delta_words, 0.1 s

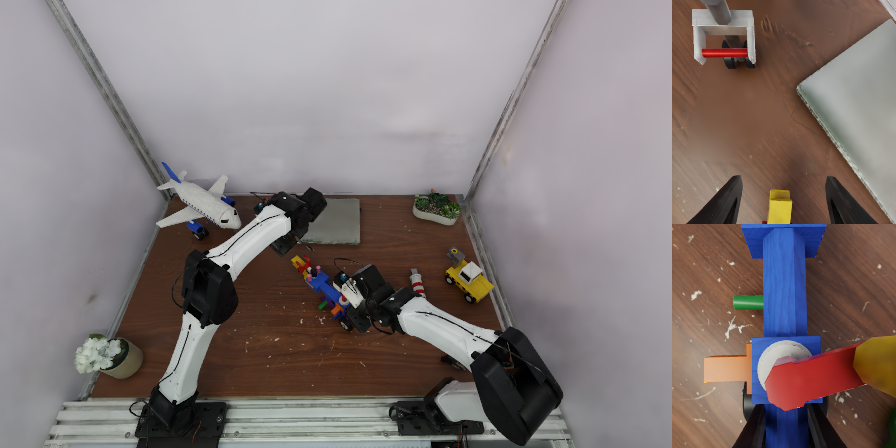R 54 825 365, -35 87 34, 69 -1 73, 28. L -154 765 557, -33 87 37, 62 -10 78, 62. Camera 896, 0 78 63, 100 -1 0

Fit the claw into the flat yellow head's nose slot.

R right 0 tipaway 0 close 14 L left 32 up 28 away 22 tipaway 3 cw 1 tipright 5 open 11
